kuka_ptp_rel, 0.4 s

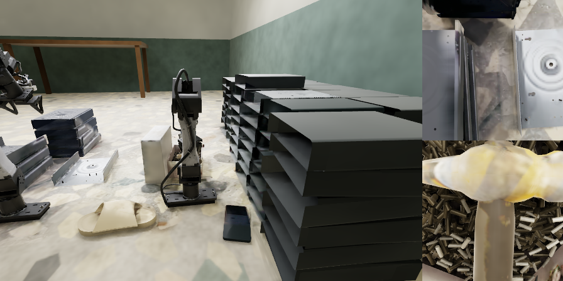R joints -4 81 53 -63 0 -25, 220 -323 90, 0 0 -100, 37 -93 0, 51. L joints 12 77 99 -85 7 12, 271 347 320, 47 -1 -88, -3 -100 0, 92. Camera -682 -289 514, 92 -14 -36, -15 -99 0

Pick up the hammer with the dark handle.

R: PTP_REL {A1 0.09, A2 0.59, A3 -2.15, A4 2.76, A5 0.00, A6 0.09}
R: GRIP(50.4)
